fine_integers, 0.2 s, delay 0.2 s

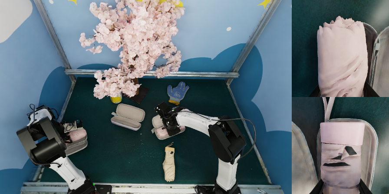R 330 -101 27, 26 -12 -96, -89 -41 -19, 46. L 266 465 32, 5 -21 -98, -93 -38 3, 52. Camera -113 63 885, 62 -2 -79, 0 -100 2
33048,-10081,2669,-25602,16813,-4443,4590,26575,46479,3230,24806,-16619,2399,5192

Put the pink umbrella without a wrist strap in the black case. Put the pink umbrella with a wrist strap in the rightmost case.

33067,-10080,2672,-25597,16812,-4455,4018,29081,47958,3192,25047,-16774,2521,4595
